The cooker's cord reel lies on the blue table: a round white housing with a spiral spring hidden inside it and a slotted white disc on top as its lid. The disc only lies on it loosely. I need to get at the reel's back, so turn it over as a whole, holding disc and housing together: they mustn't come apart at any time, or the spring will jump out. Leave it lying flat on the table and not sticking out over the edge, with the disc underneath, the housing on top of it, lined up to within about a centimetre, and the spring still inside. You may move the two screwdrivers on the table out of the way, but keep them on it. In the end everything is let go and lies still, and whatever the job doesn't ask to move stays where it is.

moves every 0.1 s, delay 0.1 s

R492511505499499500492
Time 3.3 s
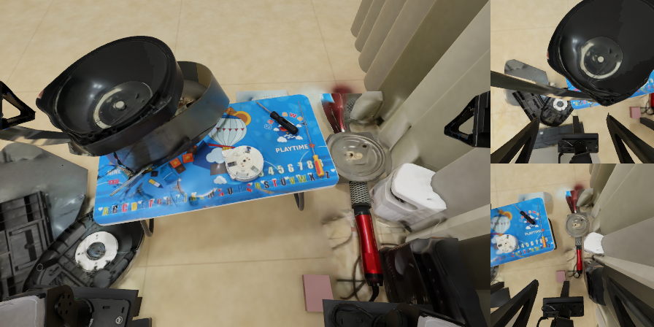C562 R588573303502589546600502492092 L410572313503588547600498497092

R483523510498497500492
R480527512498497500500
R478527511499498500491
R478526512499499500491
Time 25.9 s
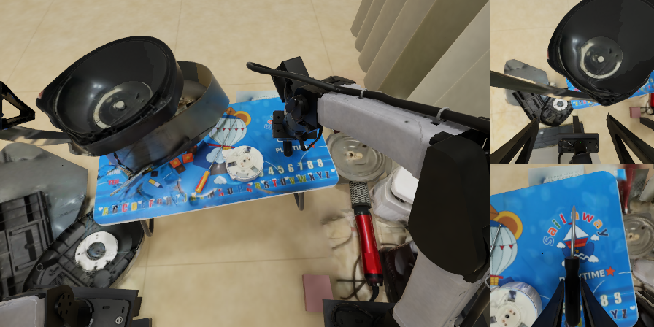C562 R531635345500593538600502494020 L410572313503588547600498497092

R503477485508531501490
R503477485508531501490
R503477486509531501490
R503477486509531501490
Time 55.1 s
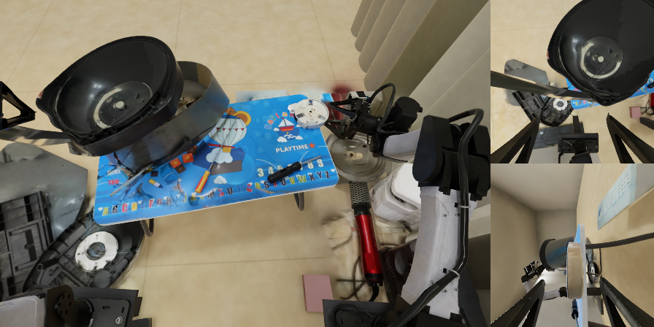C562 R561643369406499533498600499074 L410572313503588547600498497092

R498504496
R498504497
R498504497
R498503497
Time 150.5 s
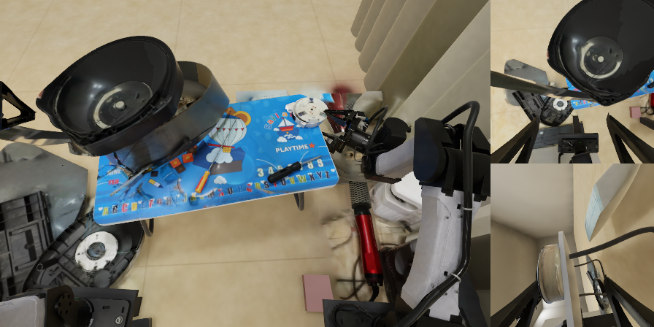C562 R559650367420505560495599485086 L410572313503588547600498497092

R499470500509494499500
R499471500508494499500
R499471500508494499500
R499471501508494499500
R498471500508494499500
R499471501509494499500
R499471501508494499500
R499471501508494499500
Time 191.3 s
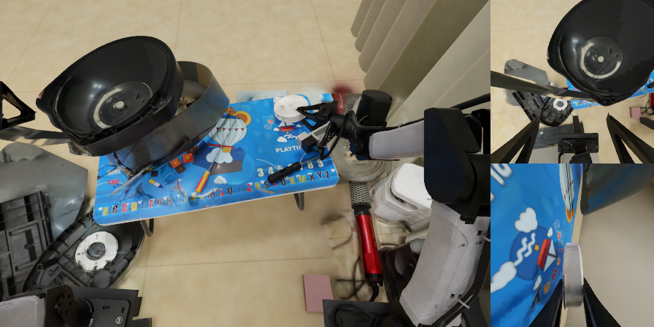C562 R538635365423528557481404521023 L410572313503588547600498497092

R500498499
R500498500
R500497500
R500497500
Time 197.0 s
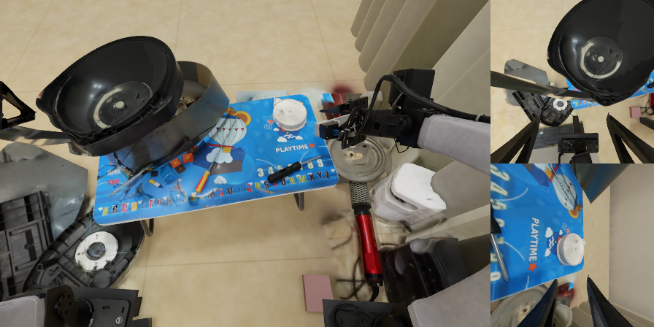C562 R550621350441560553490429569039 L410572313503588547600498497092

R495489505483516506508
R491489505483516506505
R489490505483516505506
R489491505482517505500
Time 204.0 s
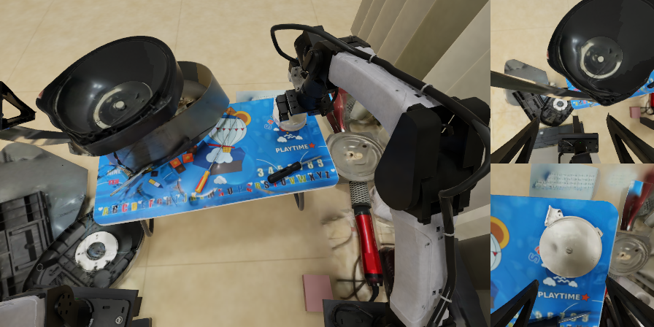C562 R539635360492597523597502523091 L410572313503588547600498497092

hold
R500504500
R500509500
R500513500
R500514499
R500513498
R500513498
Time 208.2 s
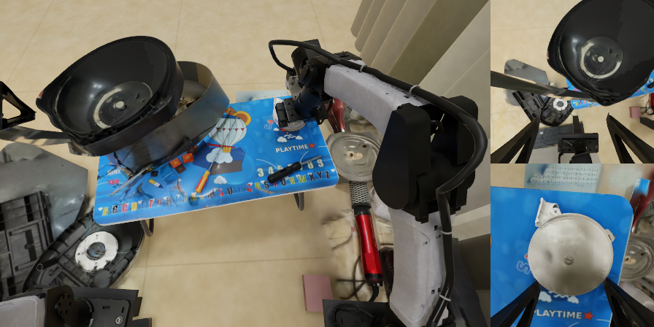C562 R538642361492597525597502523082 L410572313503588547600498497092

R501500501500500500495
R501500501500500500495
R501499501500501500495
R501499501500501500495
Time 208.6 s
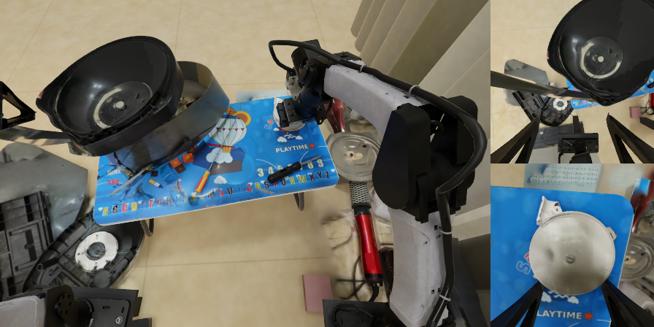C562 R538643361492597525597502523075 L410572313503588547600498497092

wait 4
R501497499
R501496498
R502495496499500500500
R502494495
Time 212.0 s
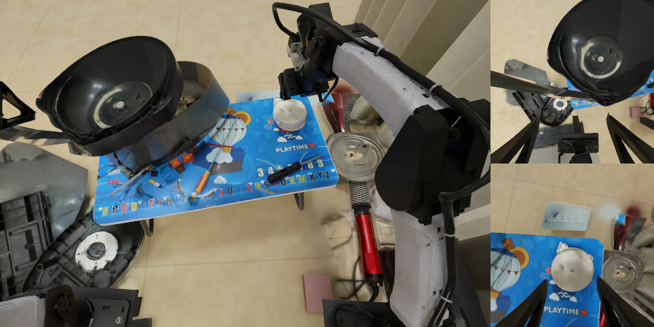C562 R535625374487589543597502524062 L410572313503588547600498497092

R495501538509502502484
R497497529507502502484
R499500525506502502484
R500504523505502501484
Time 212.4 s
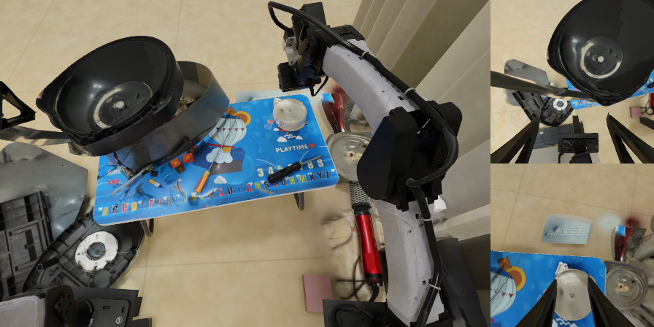C562 R533626384486586550597502524034 L410572313503588547600498497092

R500508521504502501484
R502512514502502500484
R504512508500502500487
R504508507500502500492
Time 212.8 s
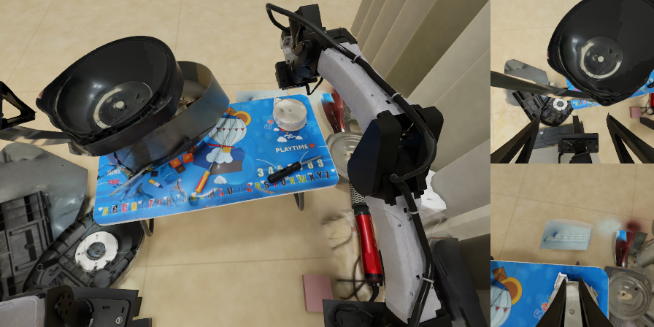C562 R532630387486585551597502524009 L410572313503588547600498497092

R504507507
R504508506
R504510505500502500500
R505513503
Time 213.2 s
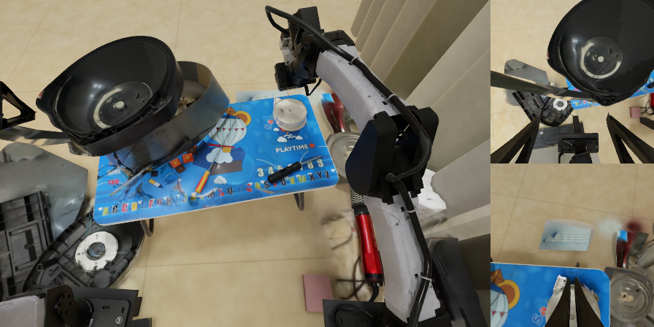C562 R532631388485585551597502524004 L410572313503588547600498497092

R505513502
R505511502
R505511502
R505510502
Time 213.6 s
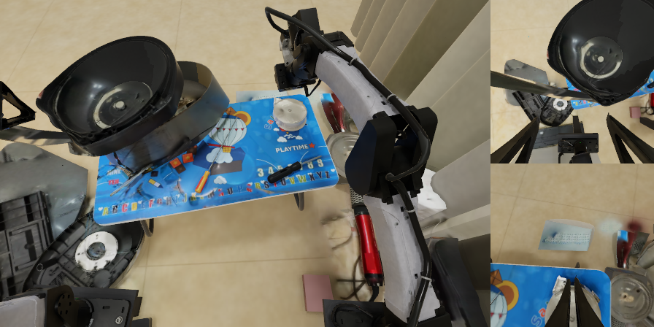C562 R532632388486585551597502524004 L410572313503588547600498497092

R505510502
R505510502
R505509502
R505509502
R505509502
R505509502
R505509502
R505509502
R505509502
R505509502
R504508501
R503505501
hold
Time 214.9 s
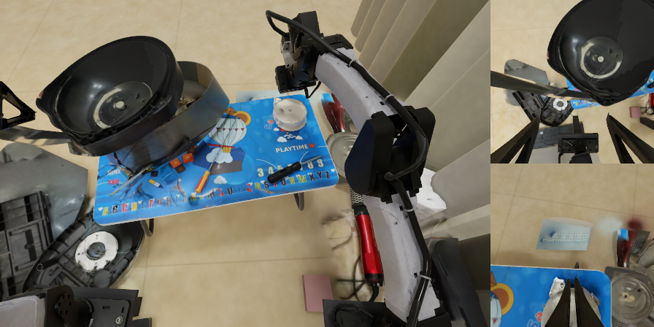C562 R533634389486585551597502522004 L410572313503588547600498497092

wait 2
R502506500499500500500
R503511500498500499500
R503513499497500499500
R502513499
R502508500498500500500
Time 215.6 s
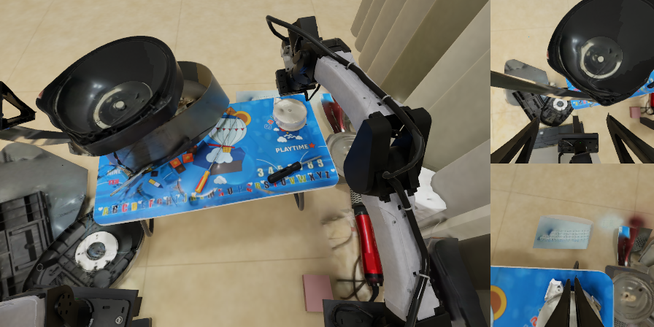C562 R533639388487587548598502522004 L410572313503588547600498497092

R501503501
R501503501
R500503501499500500500
R499503500
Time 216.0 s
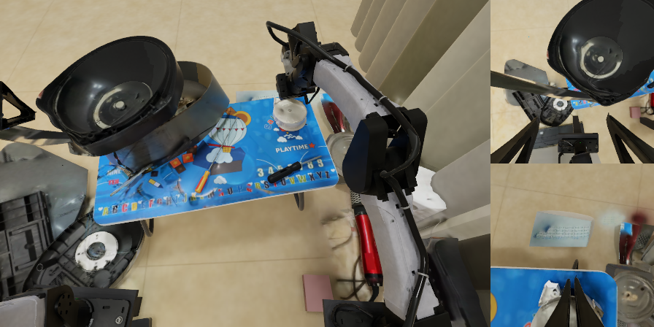C562 R534641388488588547598502521004 L410572313503588547600498497092

R499502501
R499498501
R499497501
R499497501
R499497501
R499497501
R499497501
R499497501
R499497501
R499497501
R499497501
R499497501
R499497501
R499497501
R499497500
R499497499500500500500
R500497498
R500497498499500500500
R500497497
R500496496499500500500
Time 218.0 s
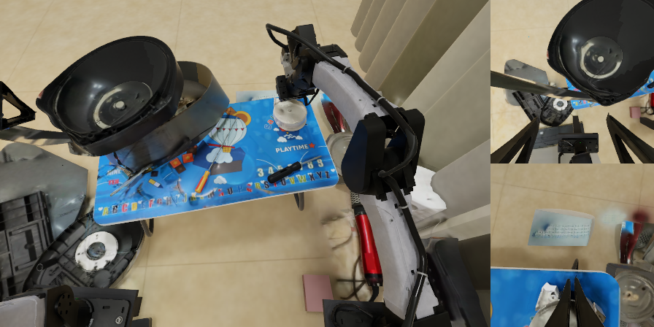C562 R534643388488588545598502521004 L410572313503588547600498497092

R500495497499500500500
R500496496
R500495497
R500495497
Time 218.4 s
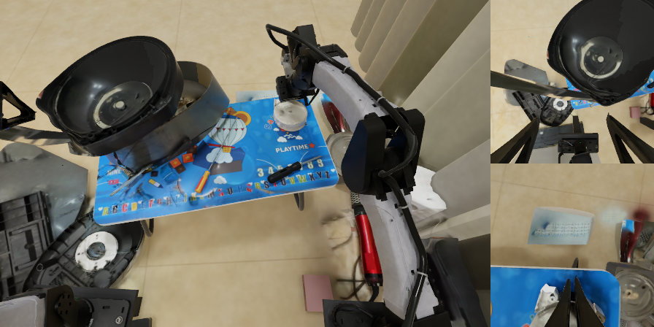C562 R534643387488589545598502521004 L410572313503588547600498497092

R500495497
R500495497
R500495497
R500495497
R500495497
R500495497
R500495497
R500495498
R500495498
R500494498
R500494498
R500494497499499500500
R500493496
R500492497
R499490499500499500500
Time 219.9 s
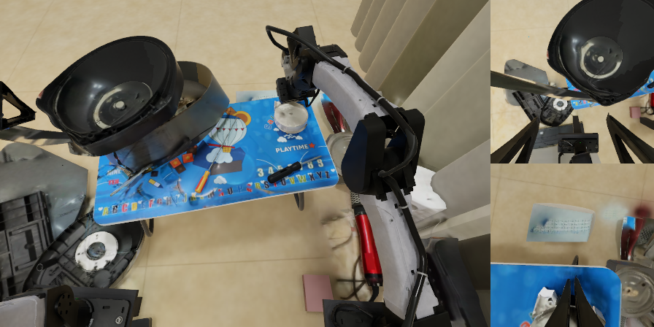C562 R535644386489590543598502521004 L410572313503588547600498497092

R499490499
R499489501
R498489505503499501500
R498489505503499501500
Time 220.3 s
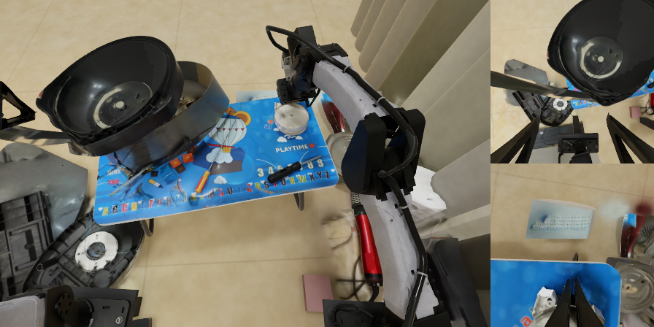C562 R535644384489591540598502521004 L410572313503588547600498497092

R498489505503499501500
R498489505503499501500
R498489505503499501500
R498489505503499501500
R498489505503499500500
R499492504
R499496502
hold
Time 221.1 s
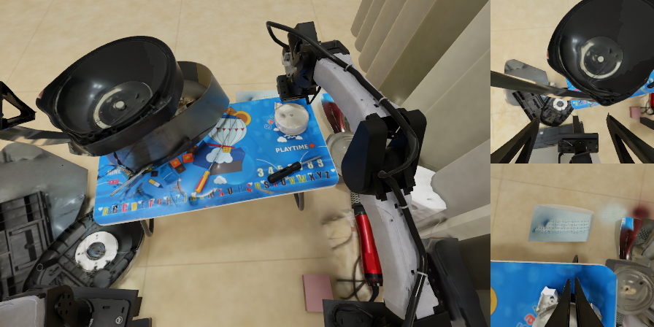C562 R535641385489590542598502521004 L410572313503588547600498497092

hold
R499486502503500501500
R499472503506500501500
R498458504508500502500
R498444504510500502500
R500442492505499501500
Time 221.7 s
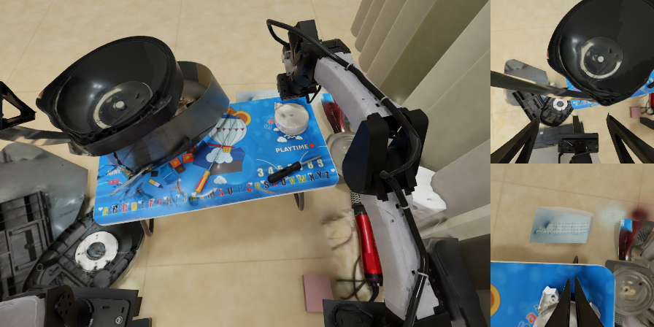C562 R535637386488588545598502521004 L410572313503588547600498497092

R502446478499498500500
R502454470495498499500
R501459467494498499500
R500467465493498498500
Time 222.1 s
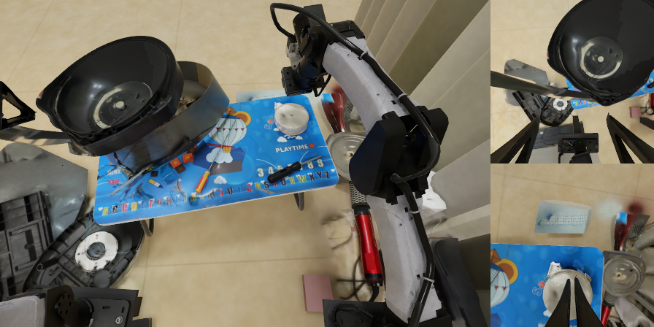C562 R537630377490593536598502521004 L410572313503588547600498497092

R500473462491499498500
R501479466492499498500
R499495472492499498500
R497506477492499498500
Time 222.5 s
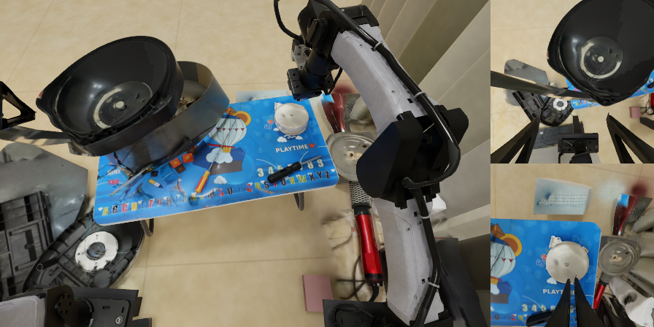C562 R540625366493597524598502521004 L410572313503588547600498497092

R496512479492499498500
R494507485495499499500
R493506490497499500500
R492505494
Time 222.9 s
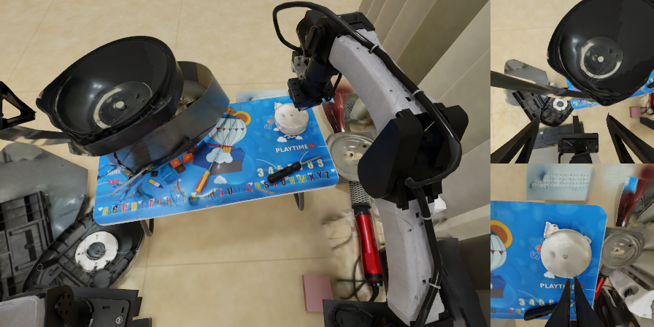C562 R540629362495598517598501521004 L410572313503588547600498497092

R492507495498499500500
R492507495
R492508496
R492511496
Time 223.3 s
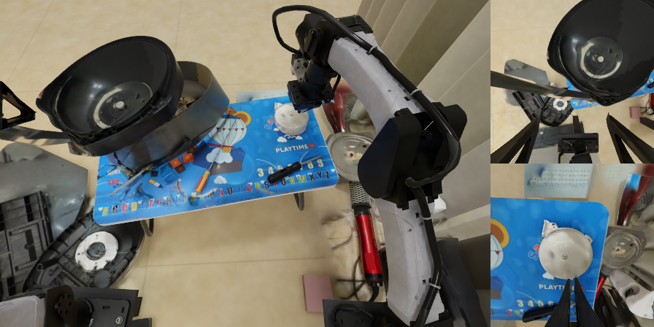C562 R541631362495599516598501521004 L410572313503588547600498497092

R492512495
R492512495497499500500
R492508495
R492507496
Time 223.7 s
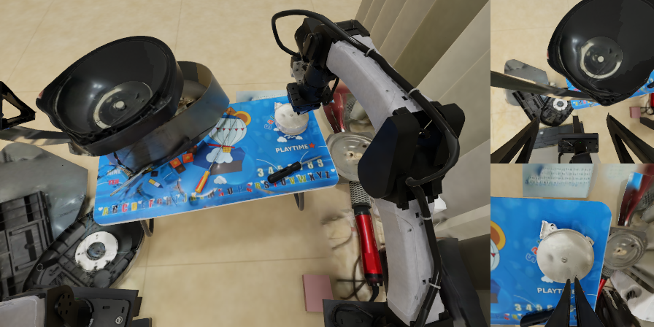C562 R541633362495599515598501521004 L410572313503588547600498497092

R491507497
R491508497
R491508496
R491508496
R492508496
R491508496
R491508496
R492508496
R492508496
R491508496
R491508496
R489510495
R487512494497498500500
R485513493497498500500
R486515494497498500500
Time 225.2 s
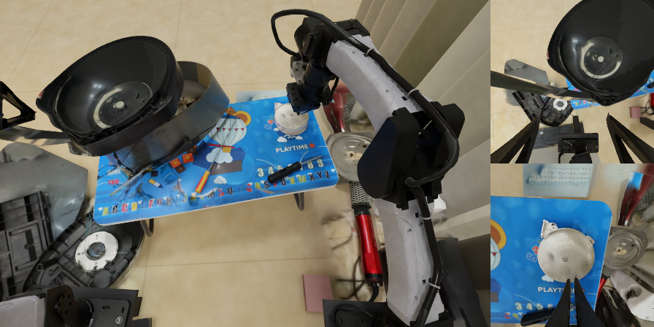C562 R540633362495599516598501521004 L410572313503588547600498497092

R489517494496498499500
R493518495496499499500
R495517496496500499500
R495512496
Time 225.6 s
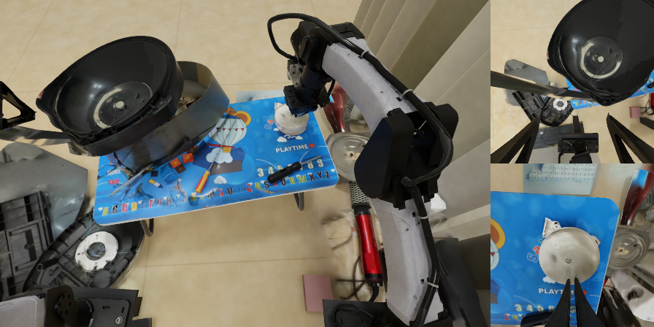C562 R539635361496599514598501522004 L410572313503588547600498497092

R494509497
R494508497
R494508497
R494508497
R494508497
R494508497
R494508497
R494508497
R494507497
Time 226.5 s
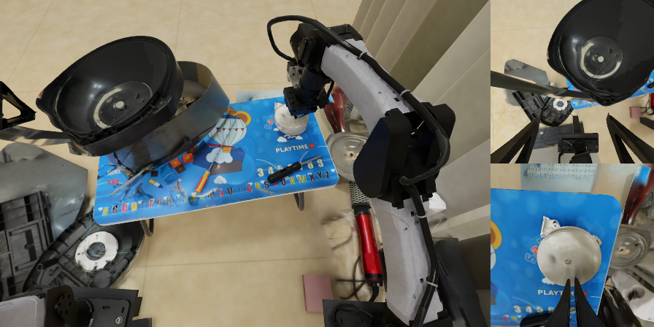C562 R539636361496599513598501522004 L410572313503588547600498497092

R494506497
R494505498
R494505498
R494505498
R494505497
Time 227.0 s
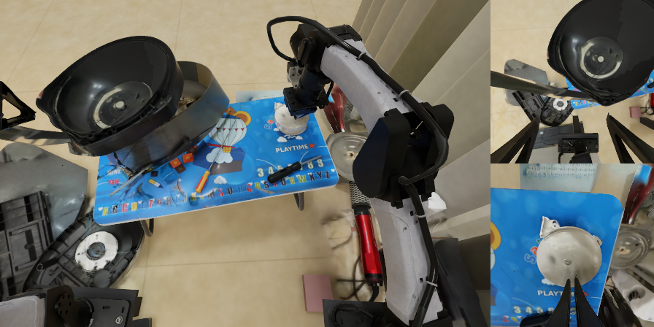C562 R539636361496599513598501521004 L410572313503588547600498497092

R494505497
R495505497
R496505498
R497505498
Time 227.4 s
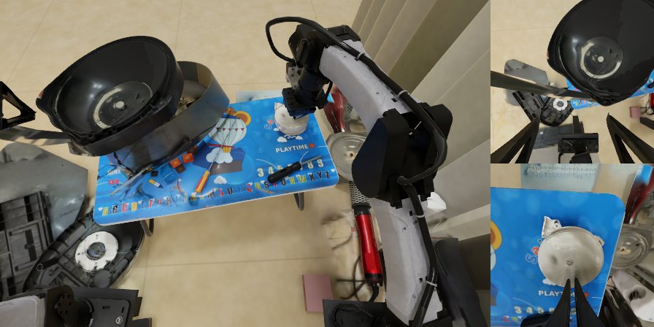C562 R538636361496599513598501522004 L410572313503588547600498497092

R497505498
R497504498
R497504498
R497504498
R497504498
R497504498
R497504498
R497504498
R497504498
R497504498
R497503498
R498506497
R498508497498499500500
R499510495
R500511495497500499500
R500512493496500499500
R500512493496500499500
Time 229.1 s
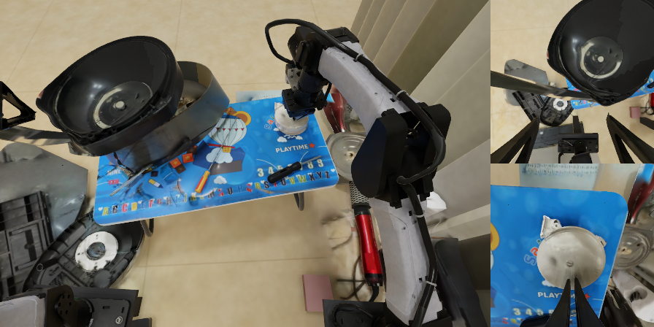C562 R538637361496599512598501522004 L410572313503588547600498497092

R500511493496500499500
R500509494496500499500
R500508494497500499500
R499506497
